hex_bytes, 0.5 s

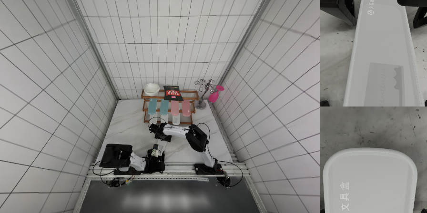R 31 867 369, 11 97 20, 96 -5 -28, 91. L -18 870 258, 30 53 79, 95 -12 -28, 90. Camera 889, 0 76 65, 100 0 0

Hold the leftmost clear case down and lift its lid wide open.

7DF8068458038047FA0397C682B7DD7D17F680B066
